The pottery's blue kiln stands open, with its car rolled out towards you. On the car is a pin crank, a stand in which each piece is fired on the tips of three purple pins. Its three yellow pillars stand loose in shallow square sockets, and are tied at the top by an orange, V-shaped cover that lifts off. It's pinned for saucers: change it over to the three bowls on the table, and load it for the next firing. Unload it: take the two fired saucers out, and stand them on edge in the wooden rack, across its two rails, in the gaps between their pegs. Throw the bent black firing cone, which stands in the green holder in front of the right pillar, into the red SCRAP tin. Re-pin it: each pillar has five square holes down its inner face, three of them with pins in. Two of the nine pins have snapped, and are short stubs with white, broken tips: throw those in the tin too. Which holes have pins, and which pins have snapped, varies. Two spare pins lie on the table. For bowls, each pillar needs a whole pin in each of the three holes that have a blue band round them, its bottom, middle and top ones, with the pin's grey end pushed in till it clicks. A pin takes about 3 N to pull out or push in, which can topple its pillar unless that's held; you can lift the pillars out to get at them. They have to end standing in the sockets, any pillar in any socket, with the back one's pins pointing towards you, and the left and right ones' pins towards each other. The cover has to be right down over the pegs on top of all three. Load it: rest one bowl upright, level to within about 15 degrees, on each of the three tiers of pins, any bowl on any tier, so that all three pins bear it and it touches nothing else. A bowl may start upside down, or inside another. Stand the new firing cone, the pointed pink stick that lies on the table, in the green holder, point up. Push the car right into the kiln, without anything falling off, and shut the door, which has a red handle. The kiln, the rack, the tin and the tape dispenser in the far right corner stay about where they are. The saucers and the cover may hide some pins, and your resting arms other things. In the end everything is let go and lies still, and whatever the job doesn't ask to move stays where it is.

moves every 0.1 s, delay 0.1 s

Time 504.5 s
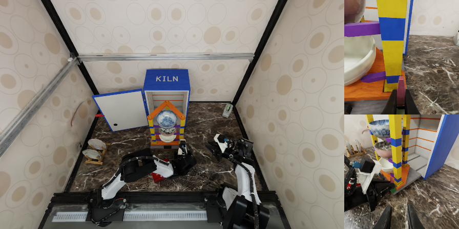C550 R545682349423523560562501579021 L517709360505520598600498495011

R499497501 L500501500500500500517
R498497500 L500501500500500500512
R499497500
R499497501
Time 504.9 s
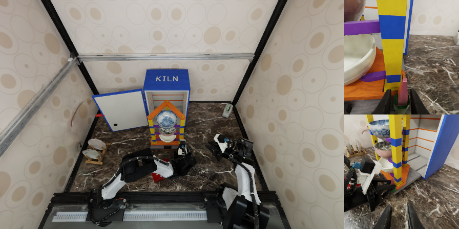C550 R545682349423523560562501579021 L517709360505520598600498495027

R499498501
R499497500
R499497501
R499497501
R499497500
R500497501
R499497501
R499497500
R499497500
R499497501
R499497500
R499497500
R499497500
R498497500
R498497500
R499498500
R499498501
R499498501
R499497500
R500497501
R499497501
R499497500
R499497500
R499497501
R498497500
R499497500
R499497501 L499497493
R499498501 L499494485
R499497500 L494491482499499500500
R499497501 L493485478498499500500
R499497500 L488477480498498499500
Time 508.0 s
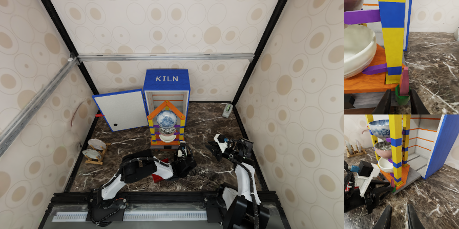C550 R545682349423523560562501579021 L517711357506522597600501494027

R499498500500499500500 L485471483498497498500
R497499500499499499500 L476469485495496499500
R495499499499499497500 L468471486493496500500
R494501499498498494500 L461471485491497502500
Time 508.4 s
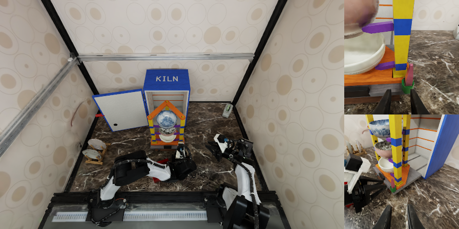C550 R545682349423524560562501579021 L513705352505527596600501494027

R493503500496498492500 L458472485489497503500
R495501501497499492500 L467480488490498503500
R494501501497499489500 L466482488488499504500
R493503500496499487500 L461485488487499505500
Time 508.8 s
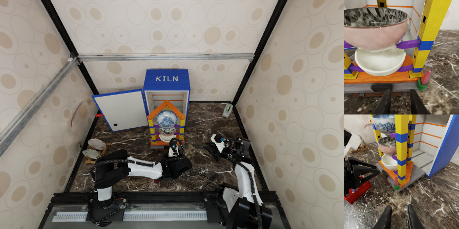C550 R543683348423529556559501581021 L504697349503533594600501497027

R492503499496499486500 L459483487487499505500
R493504499496499485500 L457478487487498503500
R493506499496499483500 L454478488486497503500
R492506499496499482500 L451480487485497504500
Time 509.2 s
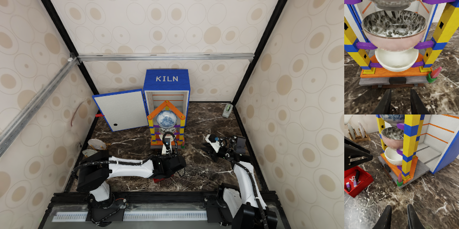C550 R539685346425541551555498583021 L493690345502545589600503496027

R496504501498500486500 L462487490488498504500
R497504501498501486500 L462487488488498503500
R497504502499501485500 L461486487487498501500
R492503501499499483500 L455479487486498499500
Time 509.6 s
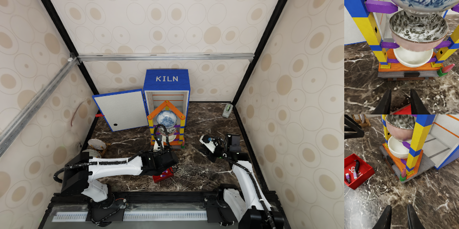C550 R535688345429553547551493586021 L483685343500556583600505497027

R497501503500501487500 L465481490490498499500
R498501503500502487500 L465482489490498499500
R498502503500502486500 L464483487488498499500
R493502502501500484500 L458476487487497496500
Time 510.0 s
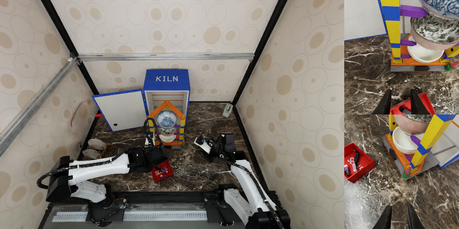C550 R532690343435562543546487588021 L473680341499564577600504498027

R497500504501502488500 L468476490491497496500
R498500505502503487500 L468477491490498495500
R497501505503503485500 L465482491488499496500
R492501504504501484500 L458480492487498495500
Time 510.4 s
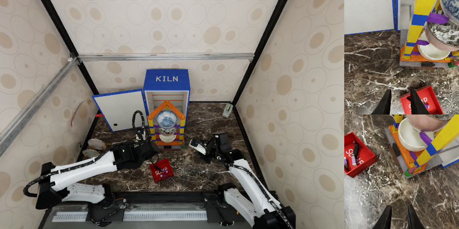C550 R530691342442570542540480589021 L463674339500571570600499502027

R493501505505501483500 L457479497489499493500
R495501506506502483500 L458482501489501492500
R495500507507502484500 L461488504489502492500
R495499507508502484500 L466492507491504491500
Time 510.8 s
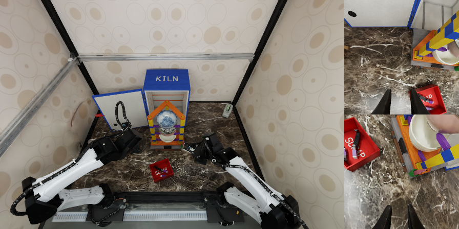C550 R525693340451577540530471591021 L448669342500579562599491511027

R495498508509502485500 L472492511492505489500
R493497509510502485500 L473493515494505487500
R497495510509503489500 L487491511497507489500
R493495512510503490500 L489489513499508488500
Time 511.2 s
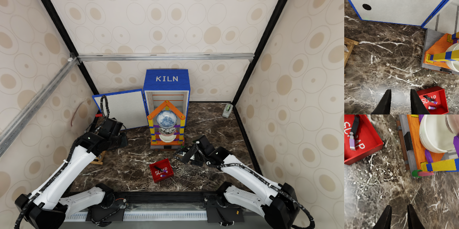C550 R522697339462583542520463591021 L434670347504585553597484519027

R488496514511502490500 L487488517499508487500
R481498514512500489500 L476487523499504486500
R485494515511502493500 L486487517501505489500
R481493520513502494500 L489488516502506488500
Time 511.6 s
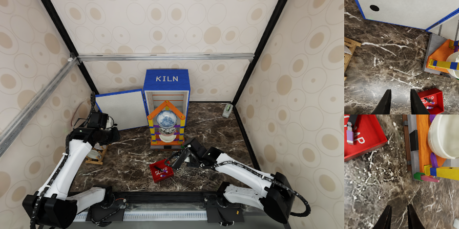C550 R519700338471585544510457590021 L424670354511587548594475523027

R474494524515502494500 L486487517503505487500
R466497526516500493500 L475487523503502486500
R474495522514501496500 L485487516503503489500
R472493525515501497500 L488487516505503488494
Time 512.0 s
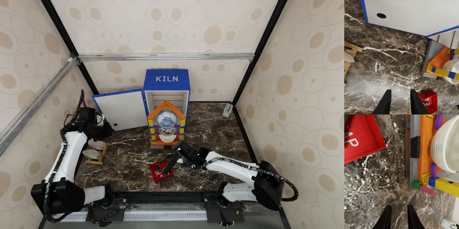C550 R514703341478584549503450587021 L416670359519587546591466525027

R467493527516500497500 L485485518506502487494
R459497528517498494500 L475485523506499485491
R461500527517498494500 L471487526506498484488
R465499527516498495500 L474486526507499483489
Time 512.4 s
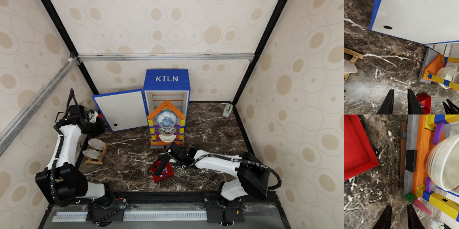C550 R504706346483581557495442581021 L406670366529583548584454530017

R468498527516498496500 L475485526508499483495
R474500526514499498500 L475483527509499483500
R478502524512500499500 L476483528509499484500
R483502521510500500500 L480483526508499485500
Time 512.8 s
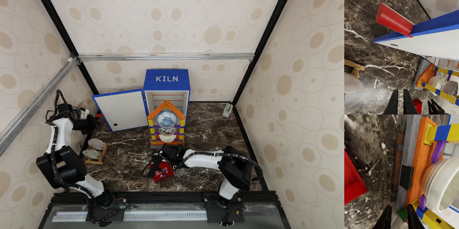C550 R497711352486576563488436576021 L394671375538577552574441533008

R485503521508501501500 L485483527507500487495
R488503521507501502500 L490482527507500489495
R490504520506502503500 L493483525506500491500
R492501517506502503500 L497484516504500493500
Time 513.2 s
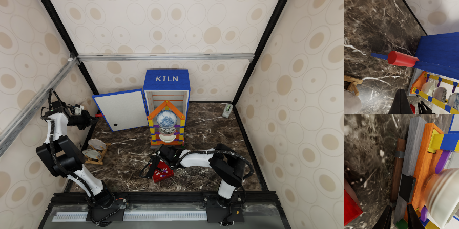C550 R494714354486575565485434573021 L386670383543571556567433532000

R493498514505502502500 L498485514503500494500
R494496510505501502500 L500485513503500495500
R496496509504502501500 L501487513502500496500
R497496508504502501500 L503489511502500496500
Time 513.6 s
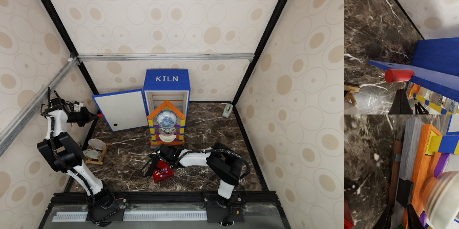C550 R493715356485573566486432572021 L384669389545568558565431531000

R498497508503502501500 L503489510502500496500
R498497507503502500500 L503488509502500496500
R498497507503502500500 L504487510502501497500
R498497507503502500500 L505487510502501497500
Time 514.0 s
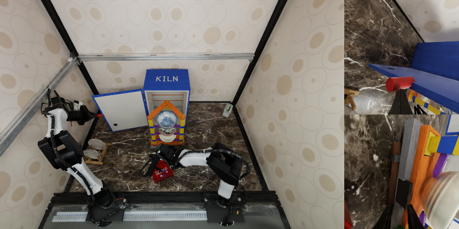C550 R493715357484573566487432572021 L382669392545568558564430532000

R498497507503502500500 L507489507501501497500
R498497507503502501500 L508490504501501496500
R498497507503502501500 L508490502501501496500
R498496507503502501500 L508490501501501497500
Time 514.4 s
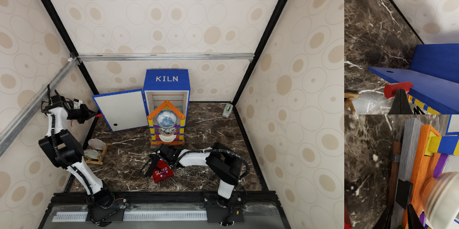C550 R493715357485573567487432572021 L381669394545568559564430532000

R498496506503502501500 L508490501501501497500
R499497506 L508489501501501497500
R499497505 L508489501501501497500
R499497505 L508489501501502497500
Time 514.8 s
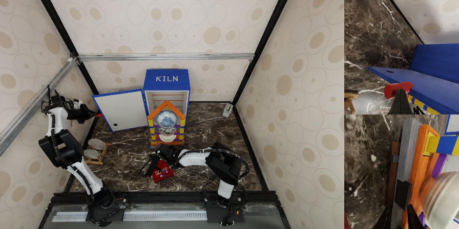C550 R493715357485572567487431571021 L381669395545568559564430532000

R499497505 L508490501501502497500
R499497505 L508490501501502497500
R499497504 L508491500501502497500
R499497504 L508490500502502497500
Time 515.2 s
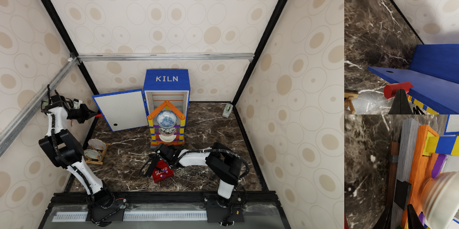C550 R493715357485572567487431571021 L381669395545568558564430532000

R499497504 L508490500502502497500
R499497504 L508490500502502497500
R499498504 L508490500502502497500
R499498504 L508490500502502497500
R499498503 L508490501502502497500
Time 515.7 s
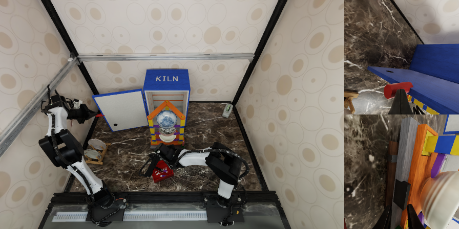C550 R493715358485572568488430571021 L381669395545568558564430532000

R499498503 L507491501502501498500
R499498502 L506492501
R499498502 L504493500
R499499502 L504494500
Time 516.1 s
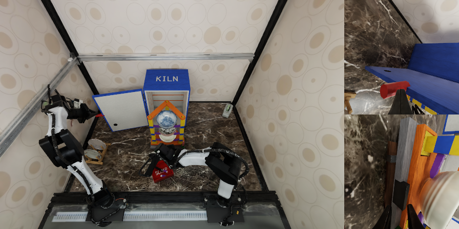C550 R492715358485571568488430570021 L382668395546567558563429531000

R499499502 L503494500
R499499502 L503494500
R499499502 L503493500
R499498502 L503494500
R500499502 L503494500
L503494500
L503494500
L503494500
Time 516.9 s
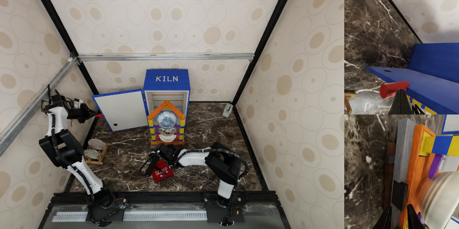C550 R492715358485571569488430570021 L382668395546567558563429531000

L503494500
L503494500
L502495500
L501495499
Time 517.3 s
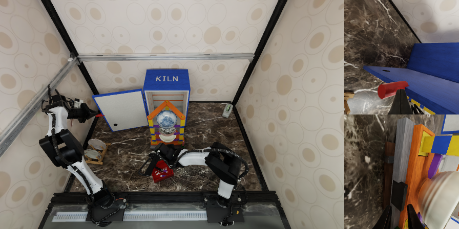C550 R492714359485571569489429570021 L383668395547566558562428531000

L500495499
L500495499
R500502502 L500495499
R500504505 L500495499
R499506508 L500495499
R498507509 L500495499
R496506509 L500496499
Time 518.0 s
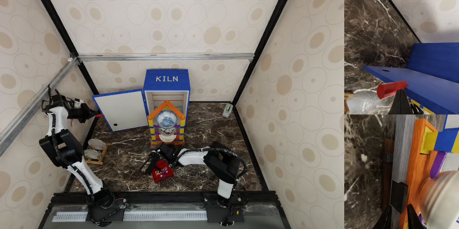C550 R493716360487571569489430570021 L383668395547566558562428531000

R493504509 L500496499
R492503509
R492504509499498502500
R493504507499497502500
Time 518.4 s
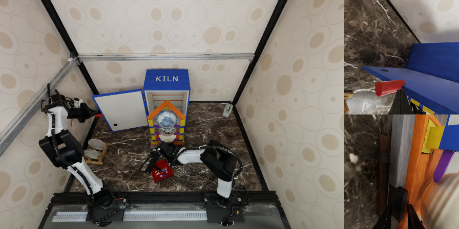C550 R493718363488571570489429570021 L383666395547566559562428530000

R494504508
R494504510
R494505511
R494505512
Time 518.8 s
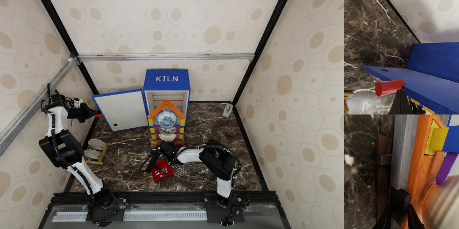C550 R493719365487571569488429570021 L383666395547566559562428530000

R494506511
R495506508
R495506508
R495506508
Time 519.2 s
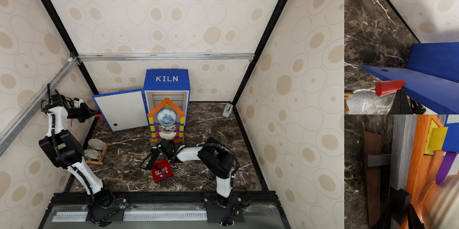C550 R493719368487570571489428569021 L383666395547566559562428530000

R495506508
R495506506498498501500
R495506502498498501500
R495506500498498501500
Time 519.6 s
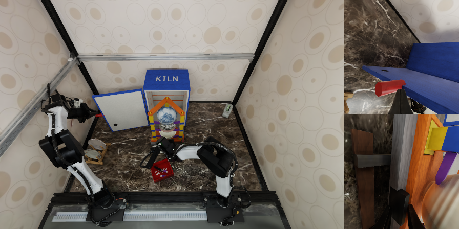C550 R493719370487570571489428569021 L383666395547566559562428530000

R495506500498498501500
R495506500498498501500
R495506500498498501500
R495506500498498501500
R495506500498498501500
R495506508498497501500
R495506516498497501500
R495505524498498501500
R495505527498497501500
R495505526498497501500
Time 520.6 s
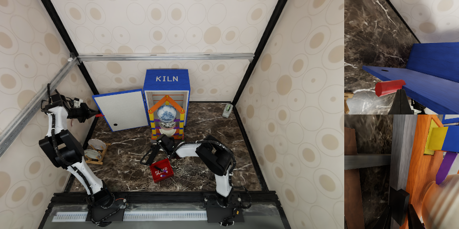C550 R493719374488570571489428569021 L383666395547566559562428530000

R495505525498497501500
R494504524498497501500
R494504525498497501500
R494504525498496501500
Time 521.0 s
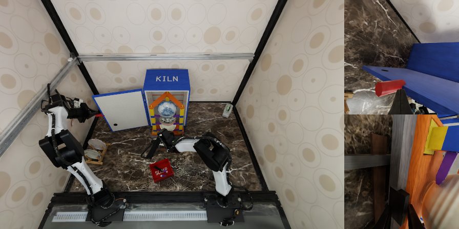C550 R493719384488570571490428569021 L383667395547566559562428530000

R494504525498496502500
R494504524498496502500
R494504524498496502500
R494503525499496501500
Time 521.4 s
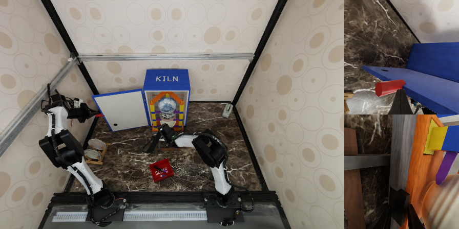C550 R493719392488570571490428569021 L383667395547566559562428530000

R494503526499497501500
R494503526499497501500
R493503526499497501500
R494503517499496502500
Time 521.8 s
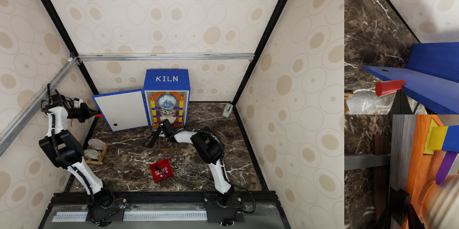C550 R493719400489570571490428569021 L383667395547566559562428530000

R494503515499496502500
R493503514498496502500
R493502517499497501500
R493502514499497502500
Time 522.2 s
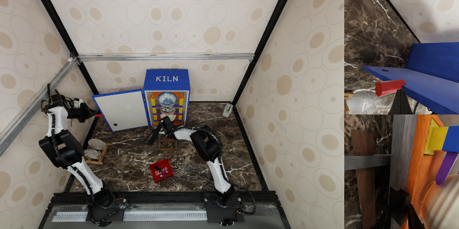C550 R493719405488570570489429569021 L383667395547566559562428530000

R494502510499496502500
R494502509499496502500
R493502511500497502500
R493502513500497502500
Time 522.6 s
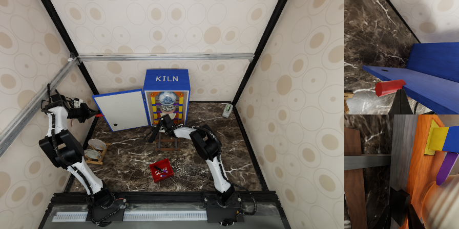C550 R493719408488571570489429570021 L383667395547566559562428530000

R493502513500497502500
R493502510500497502500
R493502507500497502500
R493502504500497502500
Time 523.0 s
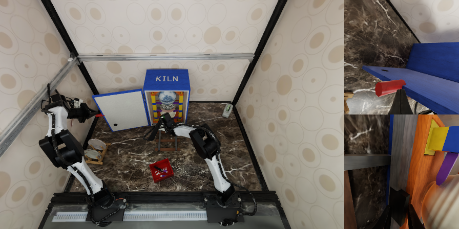C550 R493719411489570570489429569021 L383667395547566559562428530000

R493502504500497502500
R493502504500497502500
R494502504500497502500
R493502504500497502500
R493502504500497502500
R493502504500497502500
R493502506500497502500
R493501508500497502500
R494501510500497502500
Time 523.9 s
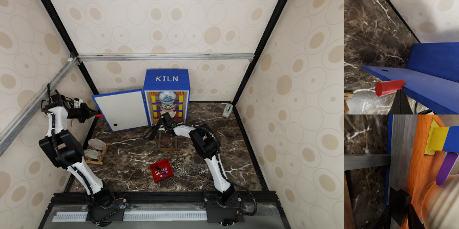C550 R493719411489570570489429570021 L383667395547566559562428530000

R493501509500497503500
R493501509500497503500
R493501509500497502500
R493501509500497502500
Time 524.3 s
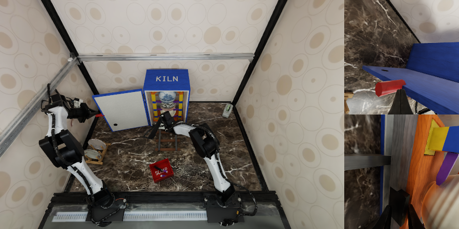C550 R493719413489570570489429569021 L383667395547566559562428530000

R493501509500497502500
R493501510500497503500
R500500500500500500500
hold
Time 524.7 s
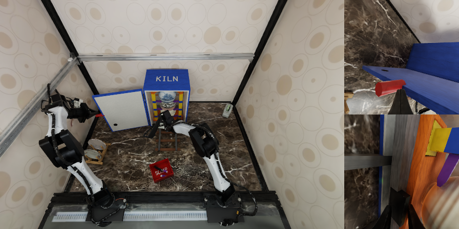C550 R493719414489572569487430571021 L383667395547566559562428530000

R500500500
R500499498
R500499498
R500498497
R500498497
R500491488 L498502508
R500484479500500501500 L497503516
R506476469499500502500 L495506522
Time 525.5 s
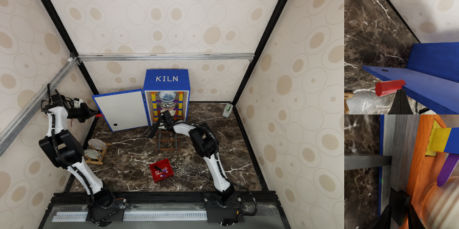C550 R493719414489571569488430570021 L383666395547565559563428530000

R513469461498501503500 L495512526
R517467457497502505500 L497519523
R519466459498503508500 L497521519497500498500
R521469462498503510500 L497519517
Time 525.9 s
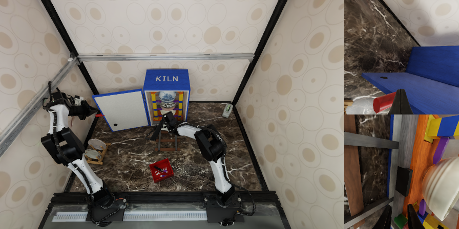C550 R498712405489572569490430571021 L382667400547565560563428529000

R524473463497503511500 L497517517
R525475464497503512500 L497517517
R526475465497504513500 L498518517
R528476466497505516500 L497520518
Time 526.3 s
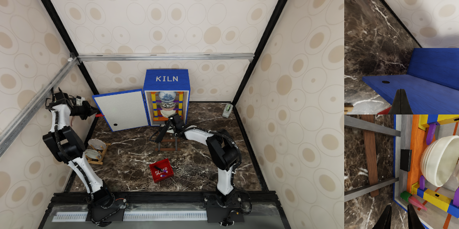C550 R506705395486571568497431572021 L381671403547565560563428529000

R528478465496505518500 L497522518
R521484471496503516500 L497519517
R520488473497504519500 L498515513
R520492473497504522500 L499511510
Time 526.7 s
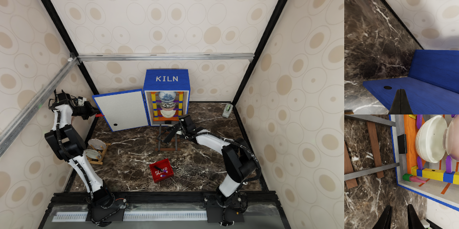C550 R515698388481570569510431572021 L381674406548565559563428529000

R523494471496505526500 L499508508
R522488474498505529500 L500509507
R518485476500505531500 L500509507
R517486475500505531500 L500509507
